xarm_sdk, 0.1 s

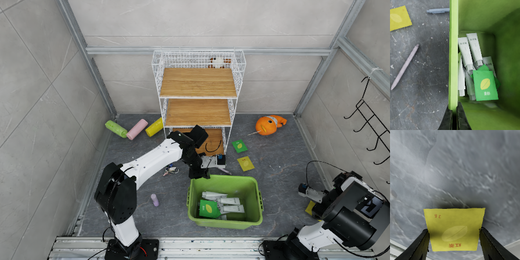R 147 -464 23, -2 1 -100, 73 -68 -3, 62. L 240 13 157, -12 -49 -86, -99 6 11, 3. Camera -129 59 883, 65 1 -76, 1 -100 0
right.set_servo_cartesian([147.4, -464.4, 22.7, -178.5, 0.3, 46.8])
right.set_gripper_position(597)
left.set_servo_cartesian([239.9, 13.5, 156.6, 173.1, -29.5, -89.9])
left.set_gripper_position(28)

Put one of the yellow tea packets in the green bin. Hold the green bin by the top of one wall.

right.set_servo_cartesian([149.1, -464.4, 42.9, -179.2, -0.4, 47.3])
right.set_gripper_position(208)
left.set_servo_cartesian([240.0, 13.6, 156.6, 173.0, -29.5, -89.9])
left.set_gripper_position(0)
